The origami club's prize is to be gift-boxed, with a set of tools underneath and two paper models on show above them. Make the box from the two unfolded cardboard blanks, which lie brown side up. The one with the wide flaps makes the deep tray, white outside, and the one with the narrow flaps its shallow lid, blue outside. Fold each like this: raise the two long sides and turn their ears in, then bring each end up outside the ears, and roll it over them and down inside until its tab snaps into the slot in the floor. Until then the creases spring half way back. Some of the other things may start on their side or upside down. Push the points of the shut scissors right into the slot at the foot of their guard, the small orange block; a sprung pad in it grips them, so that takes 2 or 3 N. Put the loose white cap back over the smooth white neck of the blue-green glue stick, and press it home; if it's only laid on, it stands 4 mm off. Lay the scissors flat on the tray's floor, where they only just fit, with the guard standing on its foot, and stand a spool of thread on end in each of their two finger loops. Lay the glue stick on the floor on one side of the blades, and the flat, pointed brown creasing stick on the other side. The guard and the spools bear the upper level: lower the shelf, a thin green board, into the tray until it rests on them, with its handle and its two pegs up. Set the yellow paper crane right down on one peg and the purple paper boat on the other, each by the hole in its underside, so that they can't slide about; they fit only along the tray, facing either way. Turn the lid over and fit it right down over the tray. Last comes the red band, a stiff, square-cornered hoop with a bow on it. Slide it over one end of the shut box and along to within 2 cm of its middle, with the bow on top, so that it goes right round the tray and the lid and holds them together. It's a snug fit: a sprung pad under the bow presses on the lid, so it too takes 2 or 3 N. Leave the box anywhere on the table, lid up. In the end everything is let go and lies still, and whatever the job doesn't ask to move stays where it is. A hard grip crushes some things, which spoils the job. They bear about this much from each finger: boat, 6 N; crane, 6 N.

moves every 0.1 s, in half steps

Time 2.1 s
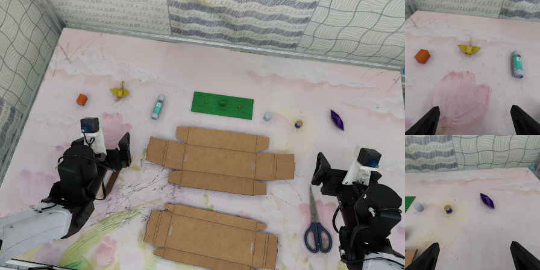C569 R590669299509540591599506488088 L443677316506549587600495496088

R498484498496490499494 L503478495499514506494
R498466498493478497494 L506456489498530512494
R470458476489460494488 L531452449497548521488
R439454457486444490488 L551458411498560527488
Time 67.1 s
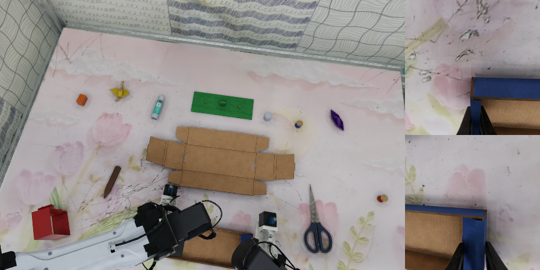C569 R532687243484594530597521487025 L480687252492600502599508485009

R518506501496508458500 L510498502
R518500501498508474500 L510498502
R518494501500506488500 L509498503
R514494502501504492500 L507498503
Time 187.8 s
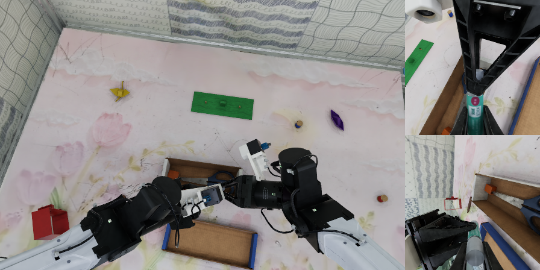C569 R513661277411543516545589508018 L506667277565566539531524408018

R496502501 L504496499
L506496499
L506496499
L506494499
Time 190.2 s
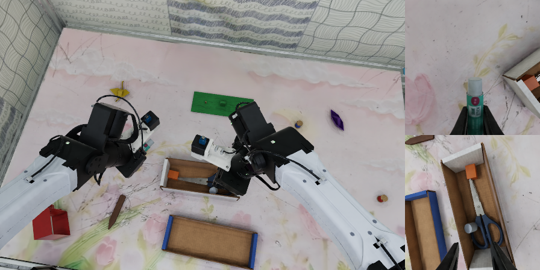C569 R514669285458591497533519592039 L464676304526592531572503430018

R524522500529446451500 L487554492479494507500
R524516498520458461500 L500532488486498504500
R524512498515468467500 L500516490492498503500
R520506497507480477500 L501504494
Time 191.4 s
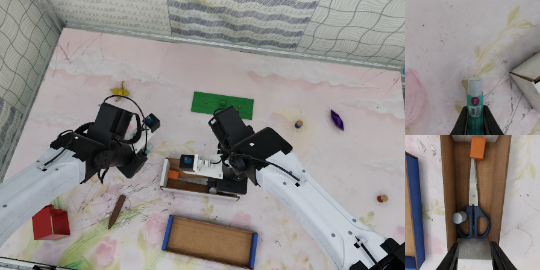C569 R517671285479598502511500599039 L463681303523594525573501432018

R501500496
R500500500
hold
hold
R496500503498518498500
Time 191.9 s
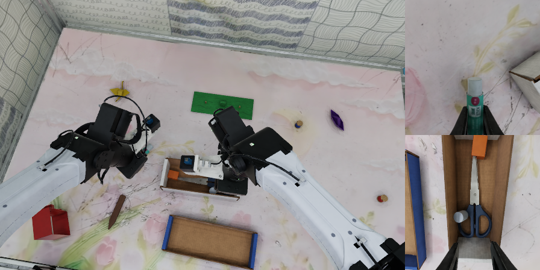C569 R517672285480598501511501599039 L463681303522594525573501432018

R496502501493534497500
R494502499489560494500
R495504497484582490500
R495504497482596489500
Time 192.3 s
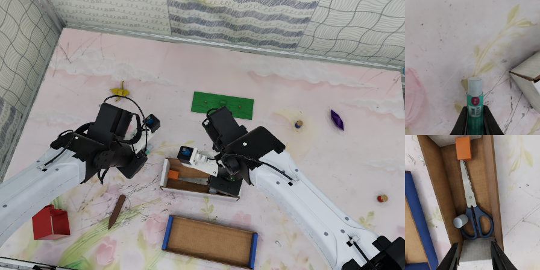C569 R515672285484599502535504593039 L463681303522594525573501432018

R497506494482604489500
R501506494480606487500
R501506494480608487500
R501504494480608485500
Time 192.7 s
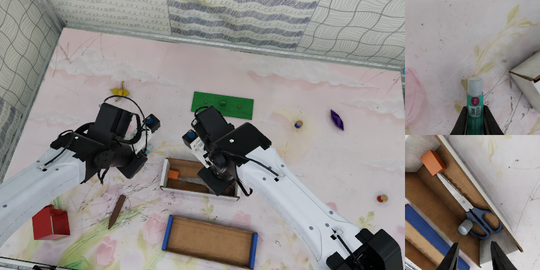C569 R513672285490599499575508566039 L463681303522594525573501432018

R502506490480608485500
R502506488480606485500
R504508485479604483500
R504510487479598481500
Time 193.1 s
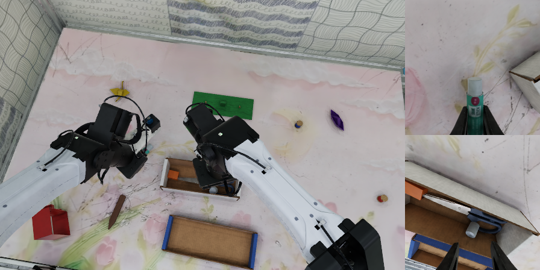C569 R512673285495600494597507523039 L463681303522594525573501432018

R504512485477592481500
R505524481475568482500
R506532475469548482500
R506540471467528483500
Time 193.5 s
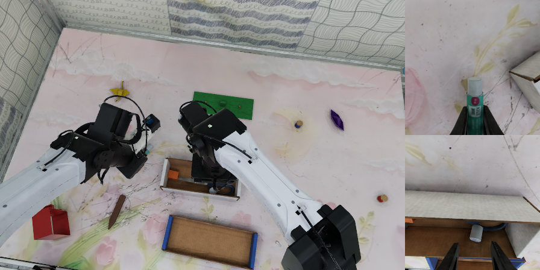C569 R511678285500599485600499492039 L463681303522594525573501432018

R506542471465518485500
R509536468474512488500
R512528470483508493500
R512518474489508496500
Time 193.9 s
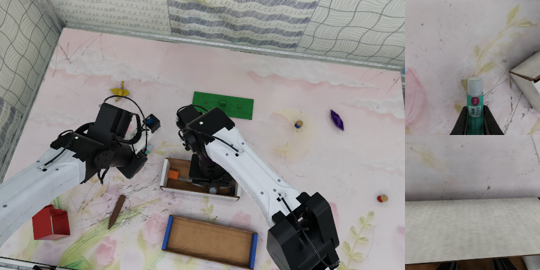C569 R511684282504596474599493489039 L463681303522594525573501432018

R509518478491506497500
R502512488496506499500
R501508492
R501506492
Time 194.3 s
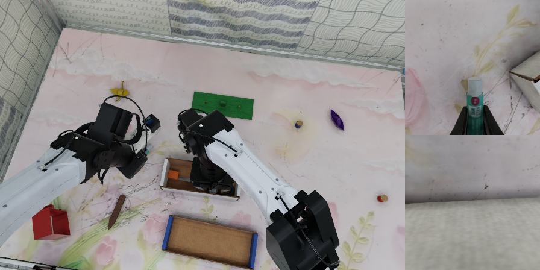C569 R512686281505596472599492488039 L463681303522594525573501432018

R503504491
R501502492
R501502492
R501500494
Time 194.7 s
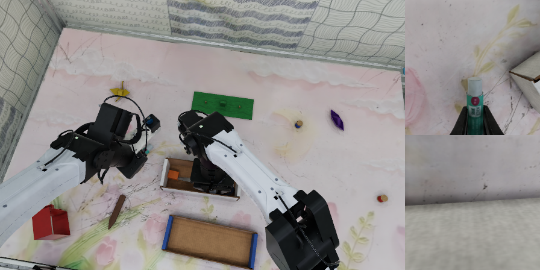C569 R512687280505596471599491487039 L463681303522594525573501432018

R499496496
R500496498
R500496498
R500494500
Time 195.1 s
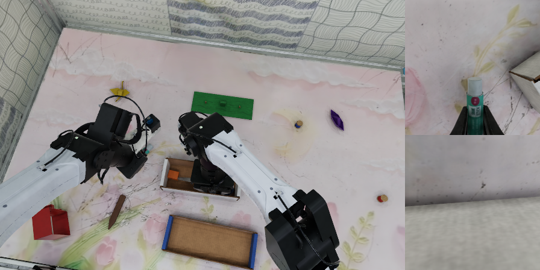C569 R512688280505595470599490486039 L463681303522594525573501432018

R498492502
R498492502
R498492502
R498492502
R498492502502500502495
R498492502502500502495
R498494502502500502490
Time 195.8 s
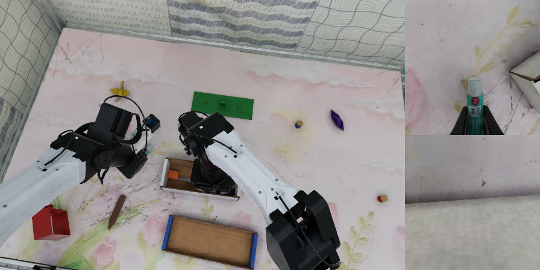C569 R512687280505596471599491486033 L463681303522594525573501432018

R500498502502500502490
R500502500500500500490
R502504500500500500490
R502504500500500500490
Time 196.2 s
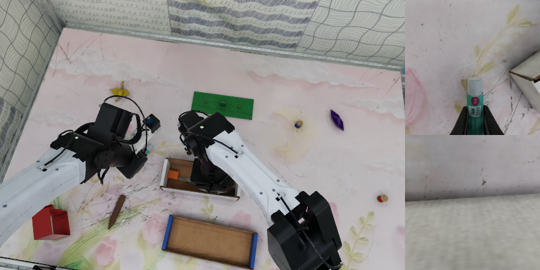C569 R512686280504596472599492486019 L463681303522594525573501432018

R502504500500500500490
R502502500500500498491
R502502500500500498495
R502502500498500498495
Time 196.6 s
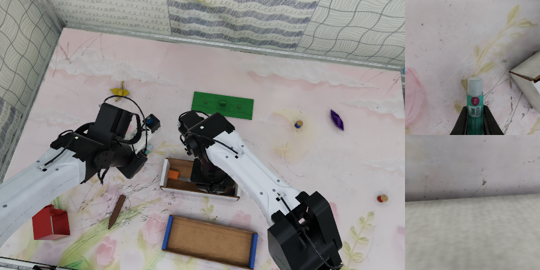C569 R512686280504596472599492486018 L463681303522594525573501432018

R502502500498500498495
R502502500498500498505
hold
hold
R502504498
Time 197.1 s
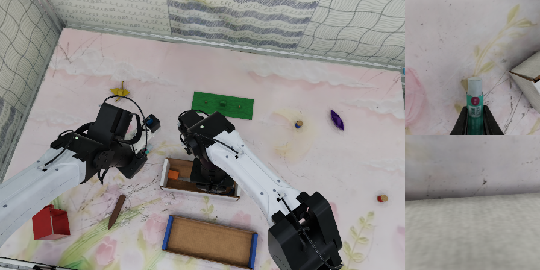C569 R512685280504596472599492486018 L463681303522594525573501432018

R502506498
R502508498
R502510498
R502510498
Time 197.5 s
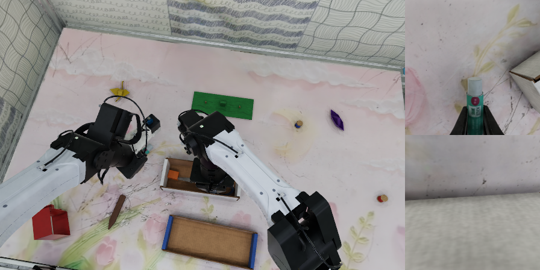C569 R512686280504596471599492486018 L463681303522594525573501432018

R502508498
R502504498
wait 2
R502496502
R503490506
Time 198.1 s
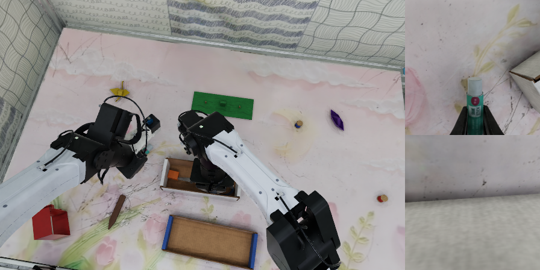C569 R512686280504596471599491486018 L463681303522594525573501432018

R501476510504500501500
R502464514507498503500
R503440518519498507500
R502416524532498511500
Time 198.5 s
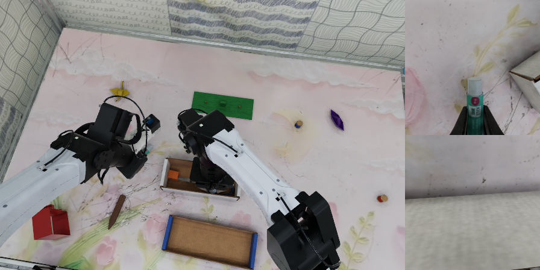C569 R512684280504596472599492486018 L463681303522594525573501432018

R507402533540488526500 L504476501508514497500
R509398549547478541500 L507454503515526494500
R514416563545462556500 L542428512526546488500
R517434574542450566500 L576410519534562485500
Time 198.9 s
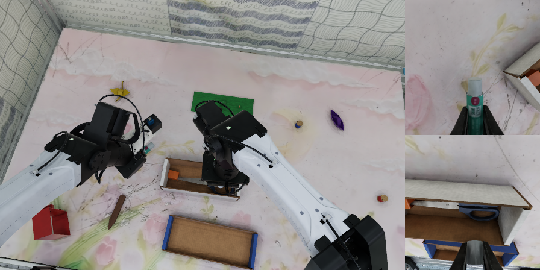C569 R516672283490599486599510495018 L465677303527592528565504424018

R514444577542442575500 L595418524540572482500
R505442572542434579500 L604422531545578479500
R498434567545430582500 L600432533549580478500
R493426564547428584500 L598438536551582478500
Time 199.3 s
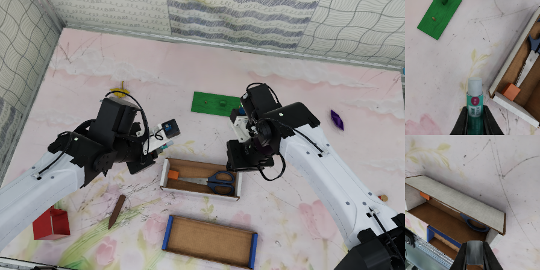C569 R523669292460591491589541520018 L478669306544584530536514408018

R492424556545428584500 L609446540553584476500
R491426550545430580500 L619456541553586476500
R474446542536444563500 L612482534553584476500
R459468526525458547500 L601502527553584476500
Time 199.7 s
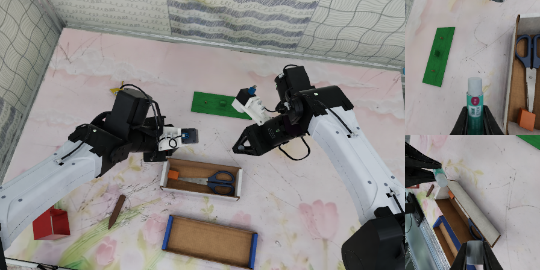C569 R525662302435575491563560548018 L493669311562574525501531405018

R455480511517472530500 L581496514541562480500
R455482509512482523500 L572480505532544481500
R465480507511490517500 L561458501524528484500
R475480508510494513500 L553452504518518485500
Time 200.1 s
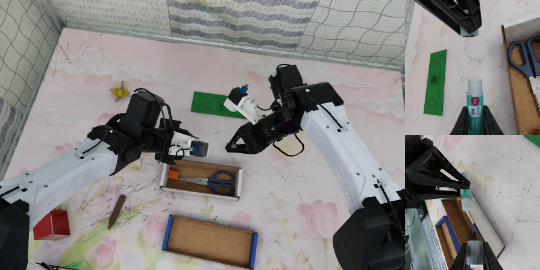C569 R521662302431571487555563554018 L502671310570569520484541410018

R483480509510496511500 L535462507512510488500
R485480508508496511500 L524470511511508490500
R485482508508496511500 L516474512509506491500
R485480508510496511500 L516474510507506491500
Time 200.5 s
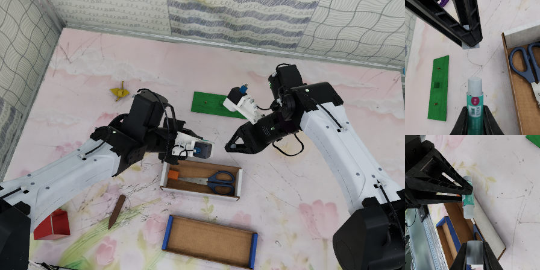C569 R521662302430571487554564554018 L504669310571568520483544412018

R487484508507496509500 L514476510507506493500
R491488505507498507500 L513476508507506493500
R495490505505498505500 L513478508505506493500
R498496502 L509486505503504495500
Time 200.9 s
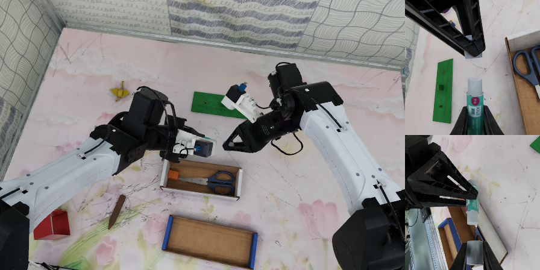C569 R519660303428568488551565557018 L505667311573565520483546413018

L505494503
L502502500
hold
hold
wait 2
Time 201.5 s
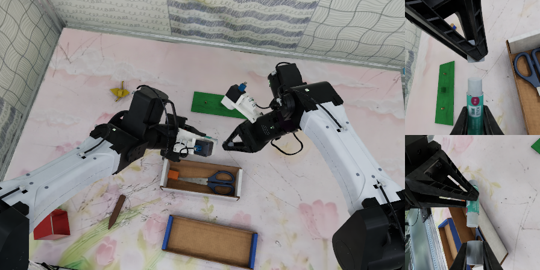C569 R519660303427568488551565557018 L506666311574564520483547413018

hold
hold
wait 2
R496500503502504502500
R489502506505508503500
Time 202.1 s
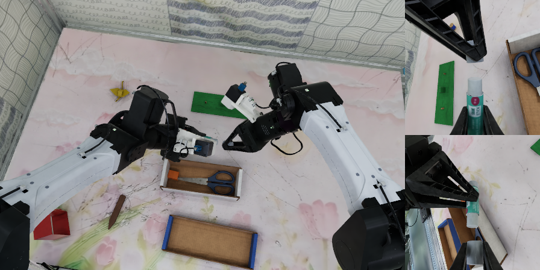C569 R519661303427568488551565557018 L506666311574564520483547413018

R490502503505508503500
R485492506507508505500
R479480509511510508500
R481478507511508506500
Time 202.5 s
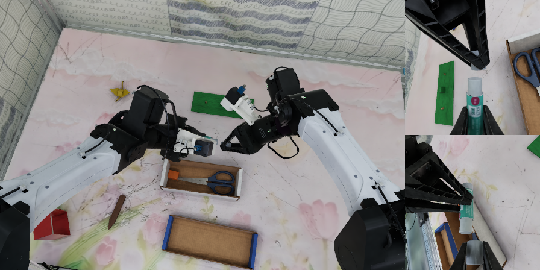C569 R518663303426567492552564556018 L506666311574564520483547413018

R486478504507506505500
R491478507505504505500
R492482503503504504500
R492484501
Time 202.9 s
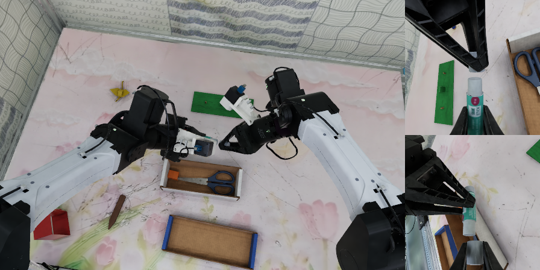C569 R517663304425566494552564556018 L505667311573565520483546413018

R494484501
R494486501
R496490499
R499496496
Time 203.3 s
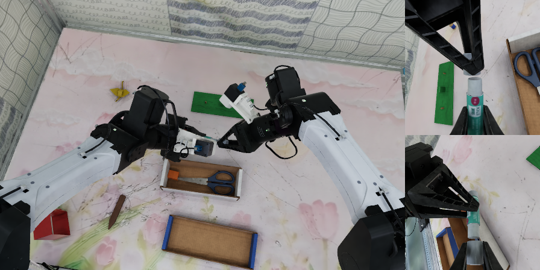C569 R516661305425565496552564557018 L506667311574565520483547413018

R501500496
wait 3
R500502500
R498504500
R496504501500498500500
R494506501
R492508501
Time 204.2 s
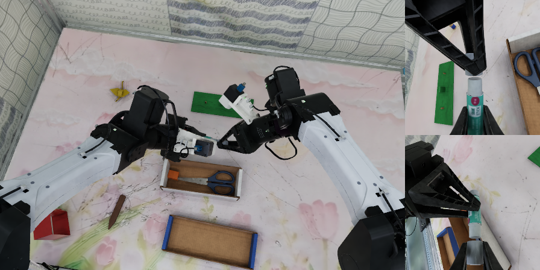C569 R516661304424565495552564557018 L506667311574565520483547413018

R488508504
R487510506
R485510508
R481512511
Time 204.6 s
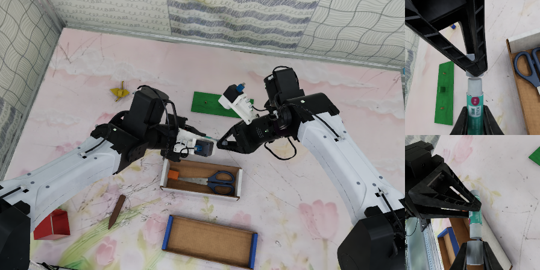C569 R515661304425565495552564556018 L506667311574565520483547413018

R476514514
R470516517
R467518519
R468518517503496504500
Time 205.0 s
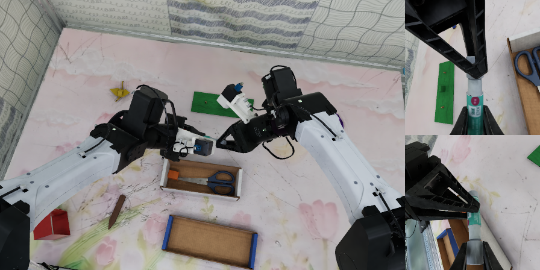C569 R515661305425566496554564555018 L505667311573565520483546413018

R466516515503496506500
R468516515503496504500
R476514514 L496502503
R478514513 L496502503
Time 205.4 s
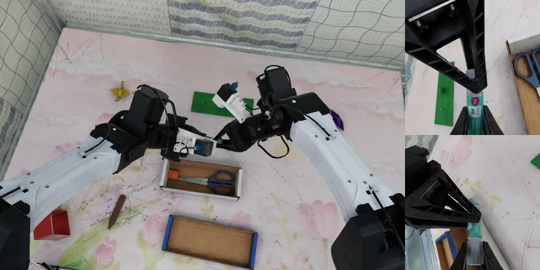C569 R512662305425566496553563557018 L506666311574564519483546413018

R479512511
R481512511
R481512511
R481512509
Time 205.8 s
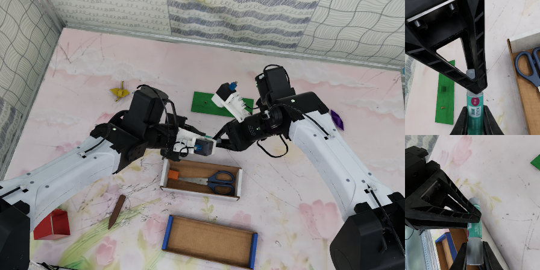C569 R511662306425566496553563557018 L505667311573565521483547413018

R483510507
R486508504 L503498493
R490506503 L505496495
R492504503 L509494495501504496500
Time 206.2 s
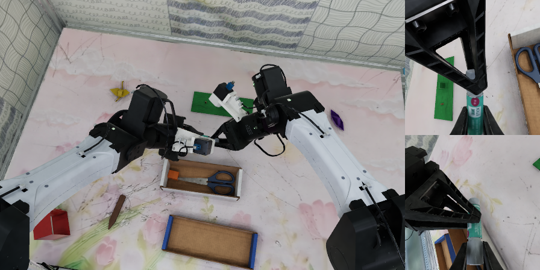C569 R510663307425566495552564557018 L504667312572566521483546413018

R494504503 L509494495501504494500
R496502503 L509492495501504494500
R496502503 L509494495501504494500
R496502503 L509492495501504494500
R496502503 L509492495501504494500
L509492495501504496500
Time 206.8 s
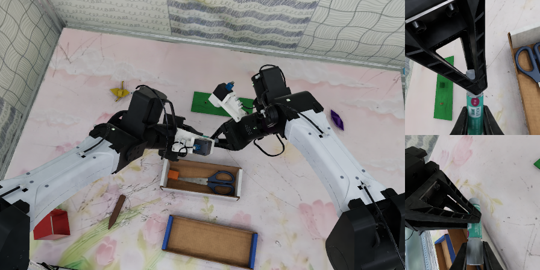C569 R510664307425566495552564557018 L504668312572566522484546413018

L509492495501504496500
L509492495501504496500
R496500503 L511488494
R492500503 L515486492
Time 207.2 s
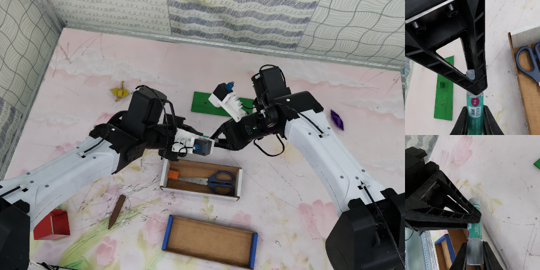C569 R510664307425566495552564557018 L504668312572566522484546413018

R490502503 L517484491
R489502506 L519480491
R489502506 L519480491
R488502504 L519480491499504496500
R490500503 L521480489499504494500
R490502503 L521480489499504494500
R490502503 L521480489499504494500
R490502503 L521480489499504494500
R490502503 L521480489499504494500
R490502503 L521480489499504494500
R490502503 L521480489499504494500
R490502503 L521480489499504494500
R490502503 L519480489499504494500
R490500503 L521480489499506494500
R490500503 L521480489499504494500
R494500501 L515484492499504494500
R498498500 L511488494499504494500
R502498500 L507492495499506494500
R506498497 L504494497499506494500
R506496497 L502496498499506494500
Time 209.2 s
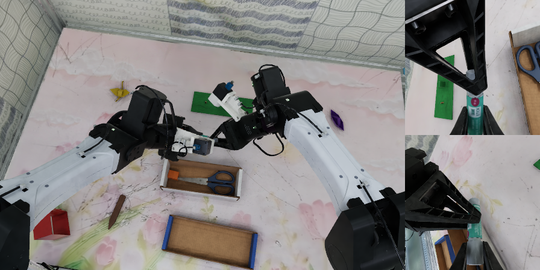C569 R510664307424565495552564557018 L504668312571566522484546413018

R509496495 L498498498499506496500
R513496494 L496504501499504496500
R515496492 L496504499499504496500
R515496492 L496504499497504496500
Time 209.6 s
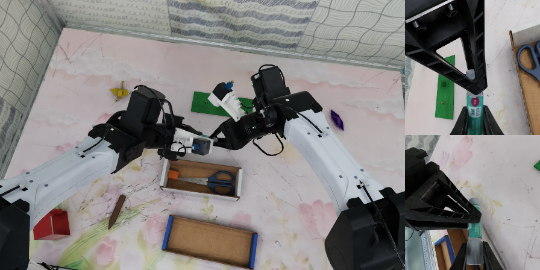C569 R510664307424565495551564557018 L503668312572566522484547413018

R515496492 L498504498
R515494494
R515496494
R515496494
R515496492
